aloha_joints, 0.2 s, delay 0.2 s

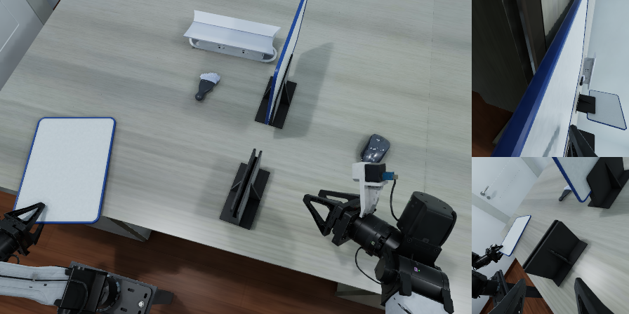R joints -7 63 39 -23 -59 -1, 275 -136 193, 45 81 -38, 53 -58 -62, 52. L joints 96 123 53 -56 62 39, 127 476 11, 90 -19 -39, 38 -8 92, 37. Camera 60 -33 807, 38 10 -92, 26 -96 0
[1.671, 2.144, 0.921, -0.971, 1.078, 0.683, 0.39, -0.116, 1.104, 0.675, -0.397, -1.029, -0.025, 0.54]

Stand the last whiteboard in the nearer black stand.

[1.666, 2.061, 0.922, -1.040, 1.106, 0.664, 0.00, -0.190, 0.918, 0.770, -0.572, -1.016, -0.286, 0.71]
